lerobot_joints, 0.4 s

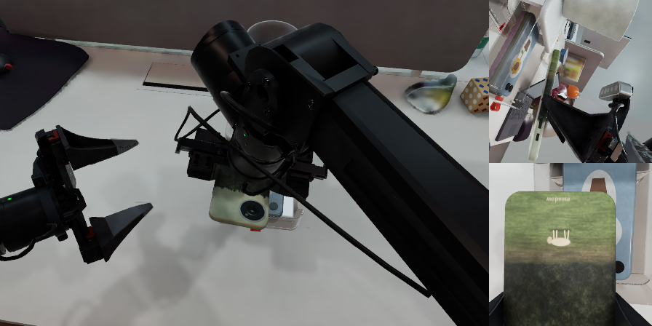R joints 44 114 122 -79 5 43, 332 -12 209, 28 17 -94, 1 -98 -18, 74. L joints -20 52 33 9 28 -102, 292 119 241, 65 -73 -18, 36 9 93, 88. Camera 74 -48 601, 58 8 -81, 14 -99 0
{"right_j1.pos": 44.1, "right_j2.pos": 113.8, "right_j3.pos": 122.3, "right_j4.pos": -78.6, "right_j5.pos": 5.0, "right_j6.pos": 43.2, "right_grip.pos": 85, "left_j1.pos": -19.7, "left_j2.pos": 52.0, "left_j3.pos": 32.5, "left_j4.pos": 9.2, "left_j5.pos": 28.3, "left_j6.pos": -101.6, "left_grip.pos": 100}

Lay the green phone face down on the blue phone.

{"right_j1.pos": 44.3, "right_j2.pos": 116.8, "right_j3.pos": 124.3, "right_j4.pos": -81.5, "right_j5.pos": 11.2, "right_j6.pos": 41.0, "right_grip.pos": 63, "left_j1.pos": -18.8, "left_j2.pos": 52.1, "left_j3.pos": 32.7, "left_j4.pos": 9.0, "left_j5.pos": 29.8, "left_j6.pos": -101.3, "left_grip.pos": 100}
